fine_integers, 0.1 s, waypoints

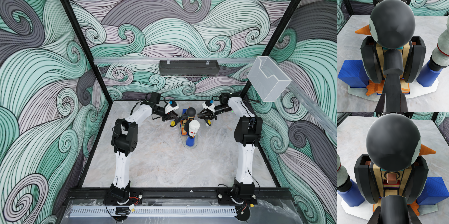R 440 -156 165, -4 89 -46, 100 5 2, 29. L 431 11 165, 4 -88 -47, -100 -5 0, 16. Camera -138 68 869, 66 -1 -75, 0 -100 0
43965,-15617,16547,-15006,-15990,-9294,2862,43084,1070,16514,16062,-15279,9593,1596

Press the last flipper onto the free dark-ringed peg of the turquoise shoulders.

43725,-15691,16238,-15025,-15748,-9098,0,43088,1087,16514,16132,-15313,9524,1486
